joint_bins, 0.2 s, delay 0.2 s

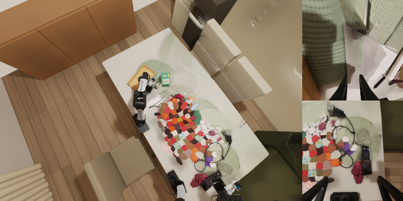R joints -13 76 96 -83 -5 -12, 277 -358 316, 46 -1 -89, 1 -100 1, 95. L joints 54 112 74 -60 15 32, 221 538 40, 12 -27 -96, 37 -88 29, 24. Camera 54 216 1313, 10 18 -98, 86 -51 0

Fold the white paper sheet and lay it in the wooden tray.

128 128 128 128 128 128 255 128 128 128 127 128 128 64
